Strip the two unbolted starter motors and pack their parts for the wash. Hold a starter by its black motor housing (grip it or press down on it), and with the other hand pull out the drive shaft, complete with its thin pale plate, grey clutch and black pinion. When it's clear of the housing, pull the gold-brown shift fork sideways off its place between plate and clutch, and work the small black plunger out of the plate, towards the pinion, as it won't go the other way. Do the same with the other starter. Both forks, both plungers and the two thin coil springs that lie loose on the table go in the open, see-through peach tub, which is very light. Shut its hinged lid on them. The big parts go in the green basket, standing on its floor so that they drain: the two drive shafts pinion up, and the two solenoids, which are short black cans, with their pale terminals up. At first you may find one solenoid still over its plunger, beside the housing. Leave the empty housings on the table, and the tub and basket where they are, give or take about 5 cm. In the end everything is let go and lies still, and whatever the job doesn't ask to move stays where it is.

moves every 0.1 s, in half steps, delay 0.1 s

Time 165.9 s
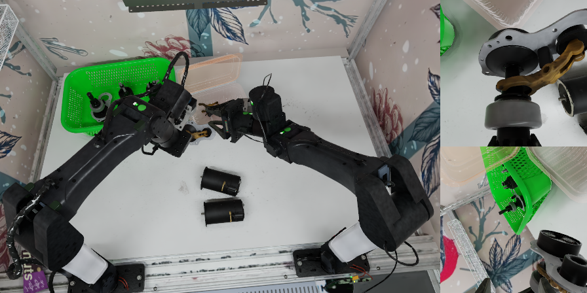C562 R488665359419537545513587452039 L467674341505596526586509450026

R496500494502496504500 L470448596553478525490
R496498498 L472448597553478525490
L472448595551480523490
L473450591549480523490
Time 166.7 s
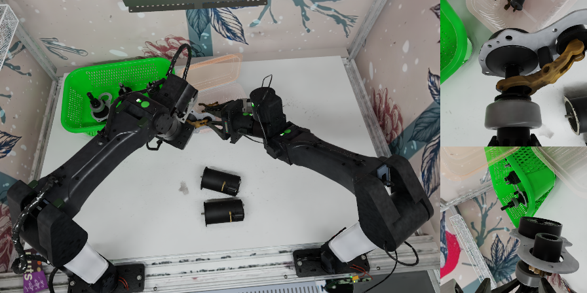C562 R488664358417534544511588453039 L467670348502593537588517455026

R500504500 L466480540525486520490
R500504500 L466482530521488519490
R500504500 L469484524517490517490
R500504500 L471488516513492515490
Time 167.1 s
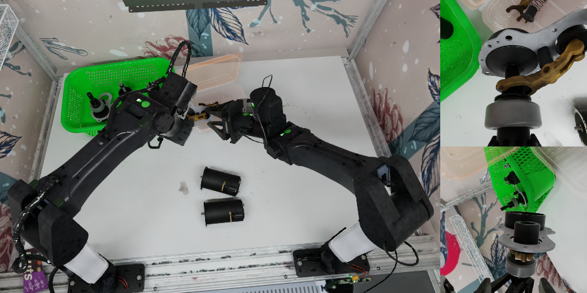C562 R488664358417534544511588453039 L466669351498590544588522459026

R500504500 L475492511509494513490
R500504500 L480494507505494510490
L484496503504496508490
L488498501502498506490
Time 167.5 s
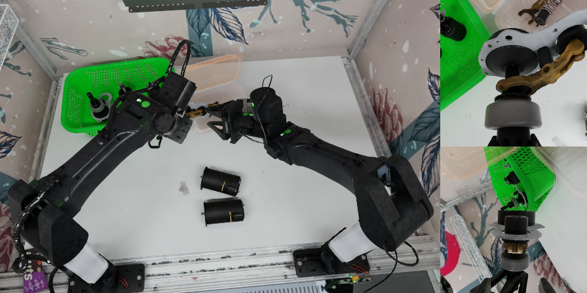C562 R488664358417534544511588453039 L464668353493588547588528461026

L492498500
L496500498
L498500498
hold
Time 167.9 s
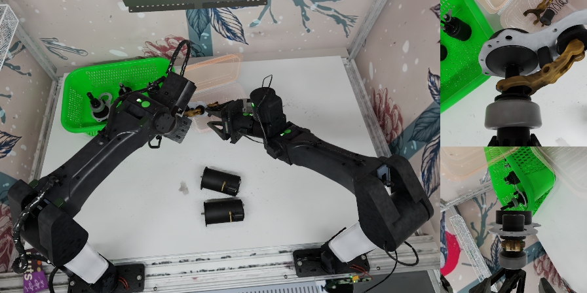C562 R488664358417534544511588453039 L463668353491588547588529462026

hold
hold
hold
hold
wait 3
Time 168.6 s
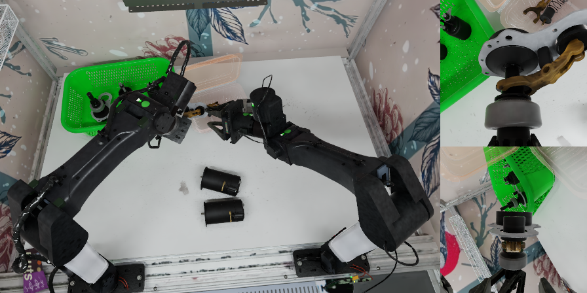C562 R488665358417535544512587453039 L463667353491588547588529462026

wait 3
R486504505
R473508512496500500500
R461508522
R452496525496502502500
R453484521
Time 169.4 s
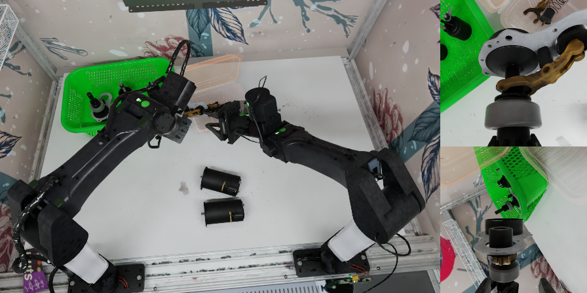C562 R485669360418538543513586450039 L463667353491588547588529462026

R467480516
R475486515
R477490515
R473490514
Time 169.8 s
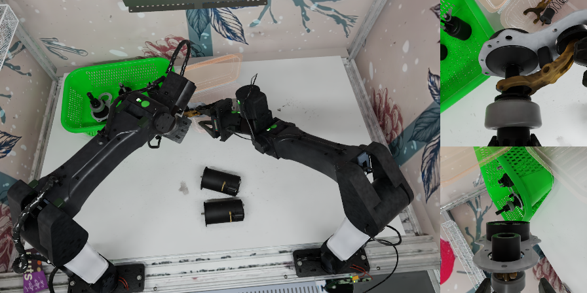C562 R481669362418538543513585449039 L463667353491588547588529462026

R473488514
R475484513
R477484513
R475486511
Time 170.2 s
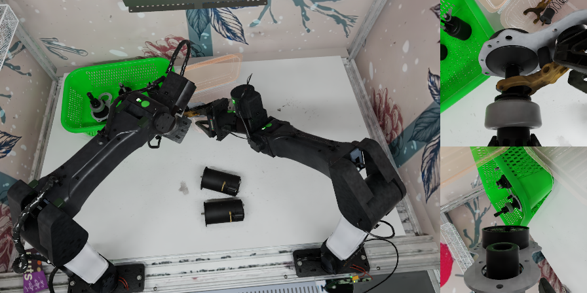C562 R478670363418539542514585449039 L463667353491588547588529462026

R479484509
R483482509
R485476509504500504500
R487476509504500504500
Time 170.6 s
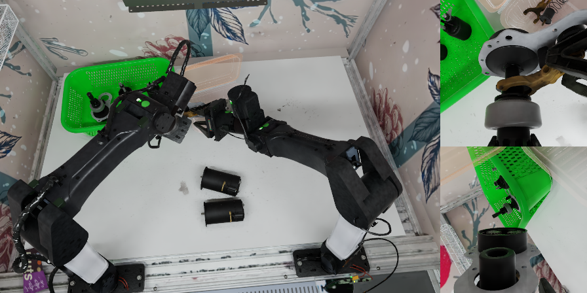C562 R477671363418539542514584448039 L463667353491588547588529462026

R487478509504500504500
R490482505
R492488504
R494492502
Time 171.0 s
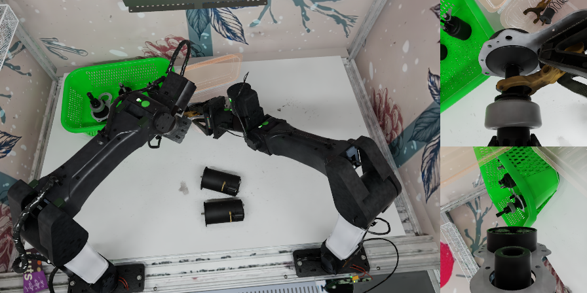C562 R476669364418538543513585450039 L463667353491588547588529462026

R496496502
hold
hold
hold
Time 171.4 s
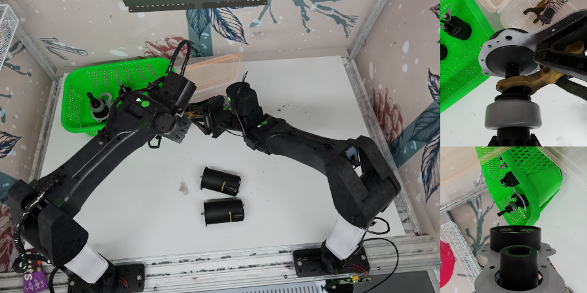C562 R476669364418537543513585450039 L463667353491588547588529462026

hold
R500498500500500500461
R500498500500500500461
R500498500500500502483
R500496500502500502484
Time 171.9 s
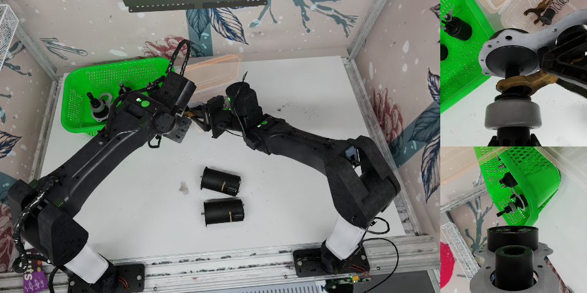C562 R476669364418538543513585449017 L463667353491588547588529462026

R500496500502500502484
R500496500502500502485
hold
hold
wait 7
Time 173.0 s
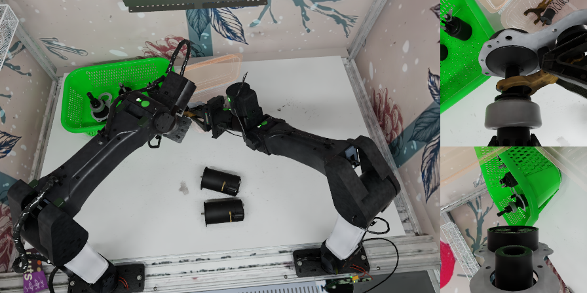C562 R476669364418537543512585449017 L463667353491588547588529462026

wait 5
R506496498
R514494497
R528490494
R543488489
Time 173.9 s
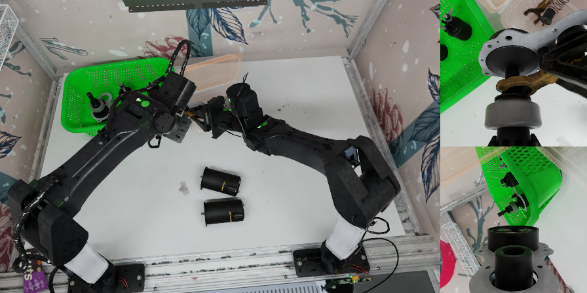C562 R476669364417537543512586450017 L463667353491588547588529462026

R563488482
R581488479500500496490 L492500502
R595482480499502488490 L486500503
R597480480497504478490 L482500505504494504490
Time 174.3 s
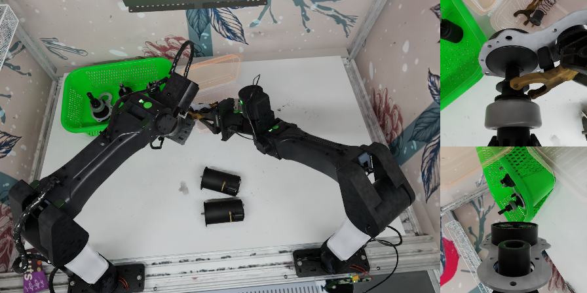C562 R486666362418535545510586450017 L465668352494589546588527460026

R567496478493500478490 L490498503
R557502477486500465490
R555500485481502455490
R552504507479506447490 L504502498
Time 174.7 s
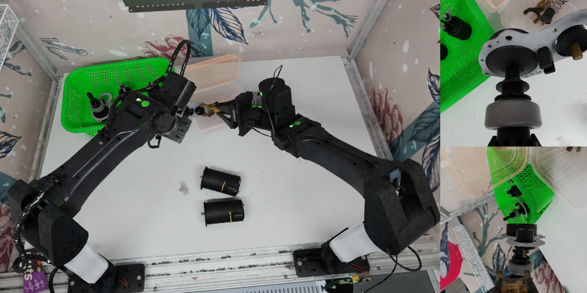C562 R495661362423543547517585450017 L463667353491588547588529462026

R551514523481510443490
R546566531477512441490
R544622535472512436490 L502494502
R541632520469510444490 L504492502
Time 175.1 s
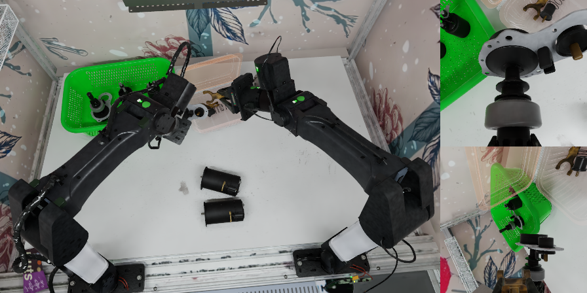C562 R497657370435557551530580449017 L463669353491588546587529462026

R533618524475508450490 L502492502
R526590534481508455490 L502494500
R520570539486508461490 L500494500
R515576543486508461490 L500494498
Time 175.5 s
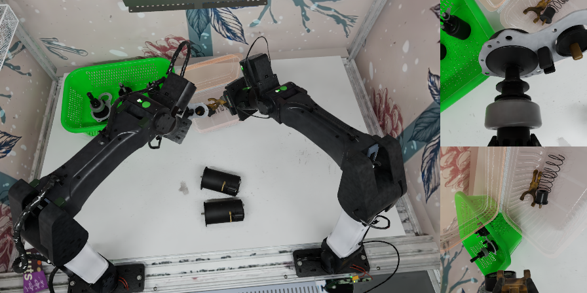C562 R498671378449571549541570442017 L463668353491588547588529462026

R514582541484508461490 L500496498
R508580541482506461490 L500496498
R502582536482504463490 L500496498
R502580528482504465490 L500496498
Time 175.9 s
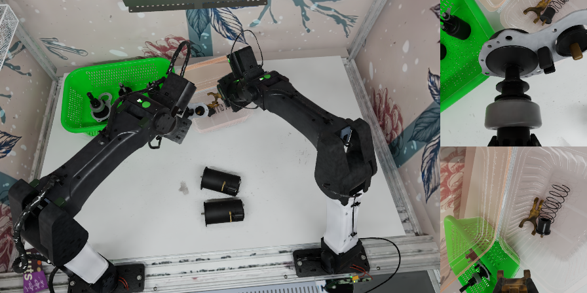C562 R496679389460577550546564439017 L463668353491588547588529462026

R505574518482502469490 L500496498
R510572507484502473490 L500496498
R514570495483500477490
R515564489485500479490
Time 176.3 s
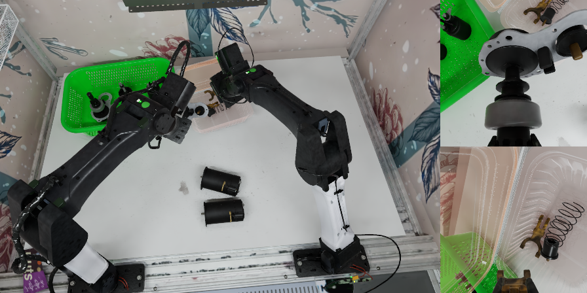C562 R494685395466580550549560437017 L463668353491588547588529462026

R513558489485500481490
R513552487487498483490
R515550483487498485490
R517550481487498485490
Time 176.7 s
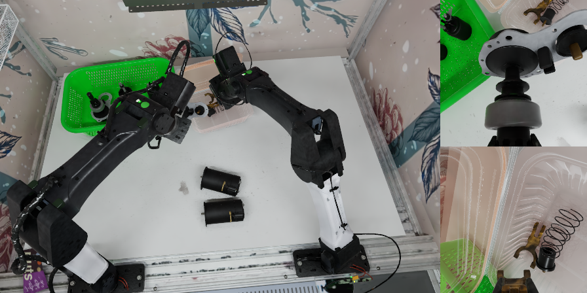C562 R494689396468581549550558436017 L463668353491588547588529462026

R517552481489498485490
R517560481487498485490
R519560479487498485490
R517554479487498485490
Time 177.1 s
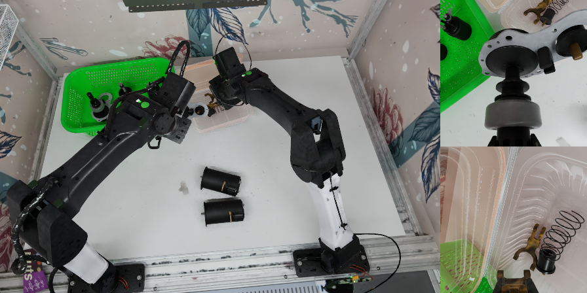C562 R493690396468581549550559436017 L463668353491588547588529462026

R519550479487498485490
R519546479487500485490
R519546479487500485490
R519548477485500485490
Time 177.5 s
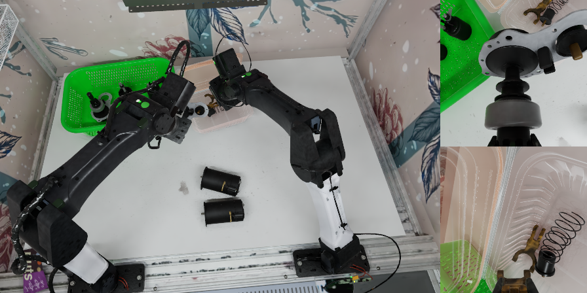C562 R494691396468581550550559437017 L463668353491588547588529462026

R517544477485498487490
R515536479487498489490
R511520485492500494490
R507506490
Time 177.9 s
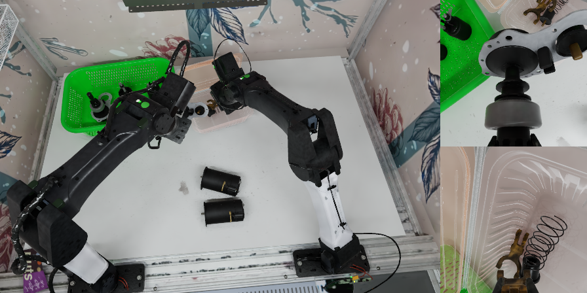C562 R495696394472585545553553434017 L463668353491588547588529462026

R502500494
R502500496
R502500496
R502500496
R502500496
hold
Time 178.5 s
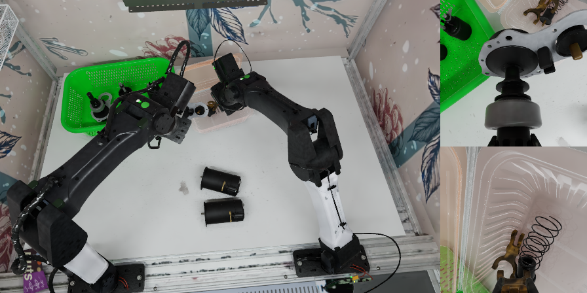C562 R496697394473585545554552434017 L463668353491588547588529462026

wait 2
R500498496498500500526
R500498494498500500526
R503486490498500500522
R500466494
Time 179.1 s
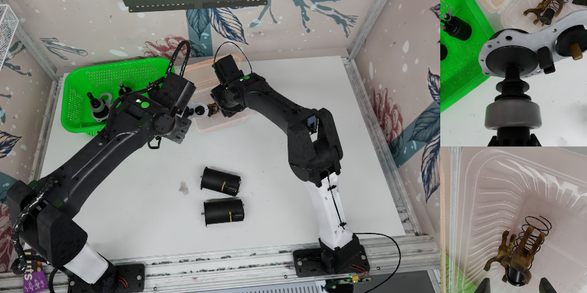C562 R497699391475587542555548432042 L463668353491588547588529462026

R496428492506500508500
R495392490509498511500
R492358473513496521500
R488340461516496529500
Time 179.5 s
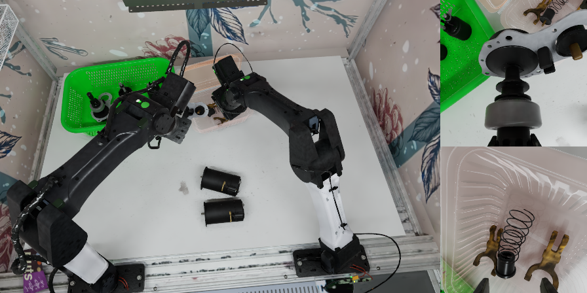C562 R498694388475588540556547431042 L463668353491588547588529462026

R492348437516494539500
R493366421513492545500
R485384423515490551500
R472388438519488555500
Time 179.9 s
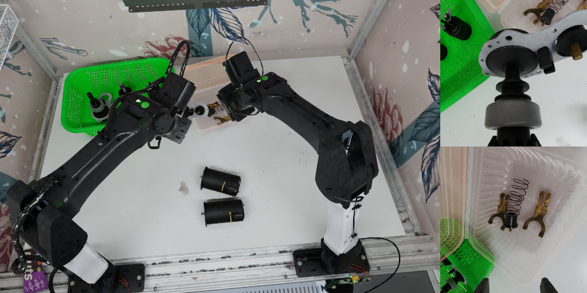C562 R502678373464584541550555433042 L463668353491588547588529462026

R455390455522486561500
R446392463524486564500
R435398474524486566500
R429400482524486566500
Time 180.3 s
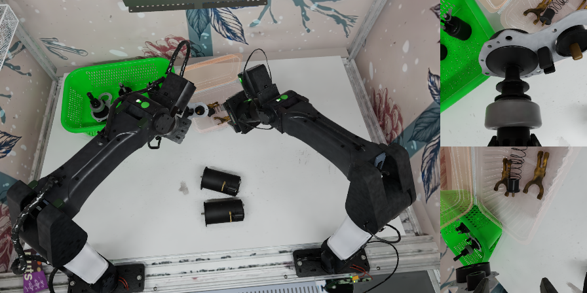C562 R499672362446573542540567437042 L463668353491588547588529462026

R422410497524486564500
R423420507525486560500
R431424514525488554500
R447424517523490543500
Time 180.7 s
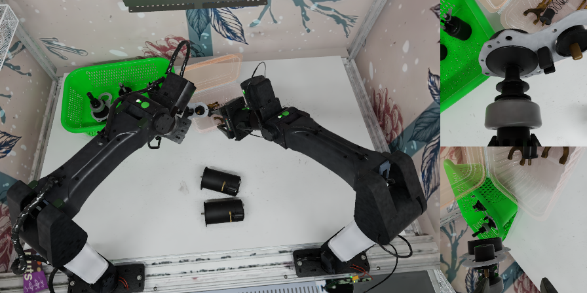C562 R492671360431558542527576440042 L463668353491588547588529462026

R457434517522492537500
R463446516518492531500
R467460510516492527500
R467466510515492525500
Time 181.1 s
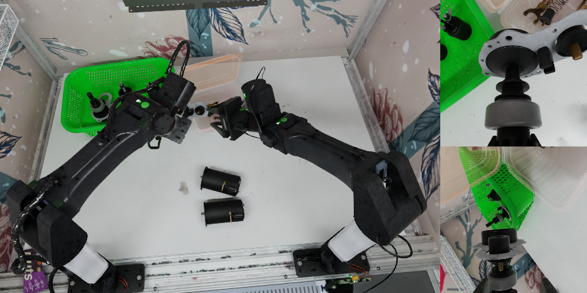C562 R489669361425549544520580444042 L463668353491588547588529462026

R467472508515490525500
R469472510515490523500
R473468510515492521500
R475460511513492519500
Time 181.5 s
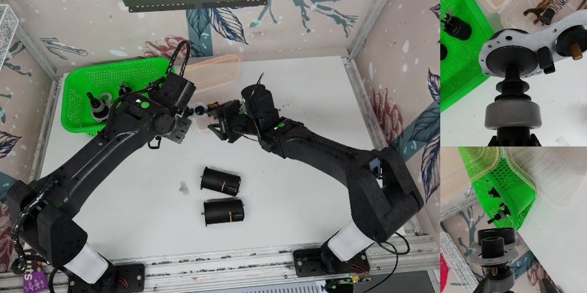C562 R487671360422546543517581445042 L463668353491588547588529462026

R477456511513494517500
R479458509513494515500
R481460509511494515500
R481462509511494515500
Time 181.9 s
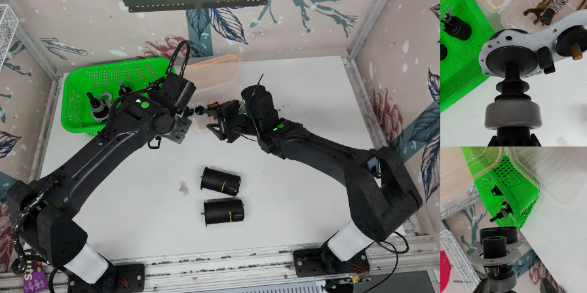C562 R486670360421543544515583446042 L463668353491588547588529462026

R485466509509494513500
R490472507508496508500
R494478508508498506500
R496480508506500504500
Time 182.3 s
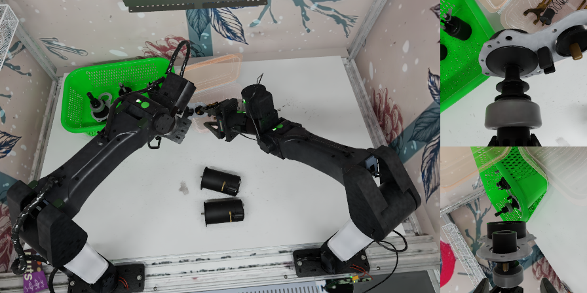C562 R485668361418539543513585448042 L463668353491588547588529462026

R498486508
R500492506
R502498504
hold
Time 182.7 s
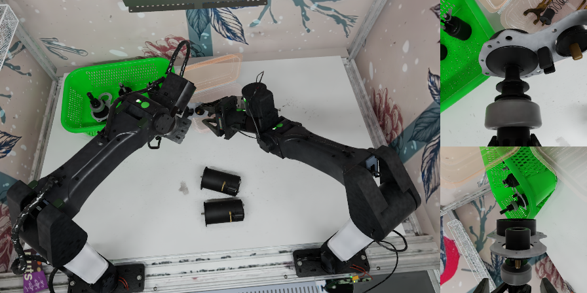C562 R484666361418536543512586450042 L463668353491588547588529462026

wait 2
R494506506
R487512511498502498500
R489510513
R487510511
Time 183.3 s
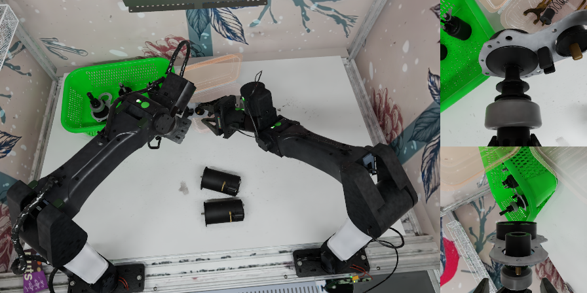C562 R483667363418537543512585449042 L463668353491588547588529462026

R488508507
R486508507
R484510507
R483508509
